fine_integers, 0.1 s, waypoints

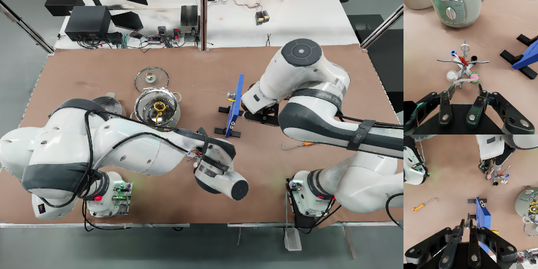R 261 -184 346, 14 -3 -99, 21 98 0, 14. L 97 -11 76, 40 25 -88, 57 -82 2, 61. Camera -51 22 935, 35 1 -94, 0 -100 -1
26100,-18413,34640,3148,29857,-241,1419,9662,-1056,7597,-27975,-8833,-7111,6132

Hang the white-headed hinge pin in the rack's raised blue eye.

26099,-18414,34634,3093,29914,-236,0,9352,-1305,9817,-27948,-8862,-7051,6174
